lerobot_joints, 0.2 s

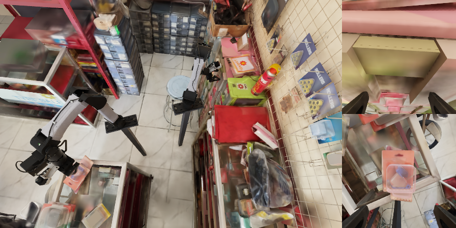R joints -49 92 84 -66 -1 -6, 232 -491 457, 19 -19 -96, -69 -72 0, 92. L joints 146 129 43 37 62 43, -214 551 249, 25 89 -38, 97 -25 4, 84. Camera 466 -26 1313, -39 11 -91, 28 96 0
{"right_j1.pos": -49.3, "right_j2.pos": 92.0, "right_j3.pos": 84.4, "right_j4.pos": -65.9, "right_j5.pos": -0.9, "right_j6.pos": -5.6, "right_grip.pos": 100, "left_j1.pos": 145.8, "left_j2.pos": 128.5, "left_j3.pos": 42.5, "left_j4.pos": 36.8, "left_j5.pos": 61.6, "left_j6.pos": 43.4, "left_grip.pos": 91}

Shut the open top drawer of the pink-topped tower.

{"right_j1.pos": -49.3, "right_j2.pos": 92.0, "right_j3.pos": 84.4, "right_j4.pos": -65.9, "right_j5.pos": -0.9, "right_j6.pos": -5.6, "right_grip.pos": 100, "left_j1.pos": 143.6, "left_j2.pos": 132.8, "left_j3.pos": 42.8, "left_j4.pos": 55.4, "left_j5.pos": 64.7, "left_j6.pos": 31.7, "left_grip.pos": 93}
